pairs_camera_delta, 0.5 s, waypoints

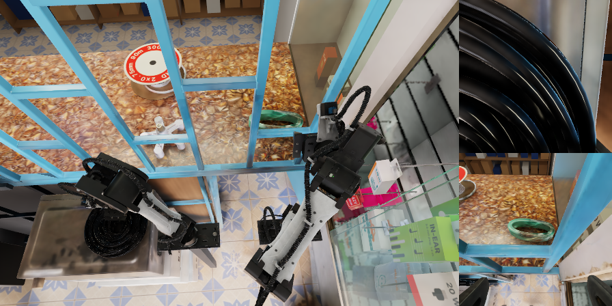R 226 -52 695, -5 -49 87, 100 -8 1, 94. L -422 206 993, -24 39 89, -4 -92 39, 75. Camera 933, -2 -46 -89

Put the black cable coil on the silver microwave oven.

R: position x=+0 y=+0 z=+0 | L: position x=+19 y=+25 z=-8 rotation rx=-5.0 ry=+2.3 rz=-3.5 grip=+14
